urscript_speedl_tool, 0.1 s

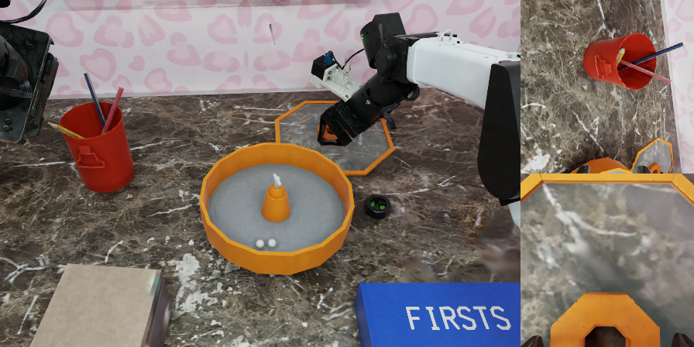R 144 524 655, -38 85 37, 70 0 71, 77. L -237 279 384, -13 78 61, 19 -58 79, 27. Camera 543, 0 70 71, 100 0 0

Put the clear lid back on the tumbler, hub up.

speedl(in_tool([0.000, 0.000, 0.000, 0.00, 0.00, 0.00]), a=5) # right
rq_move(49) # right
speedl(in_tool([0.000, 0.000, 0.000, 0.00, 0.00, 0.00]), a=5) # left
rq_move(180) # left
